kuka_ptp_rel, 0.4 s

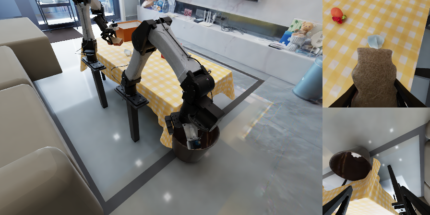R joints -92 120 94 -71 -4 26, -4 -597 63, 7 13 -99, -87 49 0, 94. L joints 46 100 62 -69 36 116, 232 331 85, 26 -57 -78, -90 -43 2, 62. Camera -350 -814 553, 52 51 -68, 74 -68 5

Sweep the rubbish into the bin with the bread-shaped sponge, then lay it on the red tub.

R: GRIP(94.6)
L: PTP_REL {A1 -0.62, A2 1.31, A3 -2.48, A4 4.38, A5 0.18, A6 -0.74}
L: GRIP(47.7)
